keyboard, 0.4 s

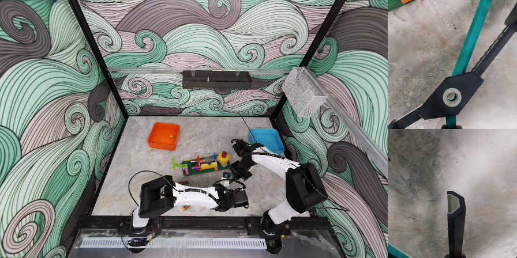R 226 825 346, -22 96 -15, 57 0 -82, 7. L 146 825 271, 16 85 50, 96 -2 -27, 7. Camera 887, 0 76 65, 100 -1 0

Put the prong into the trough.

R> x2 L> x3
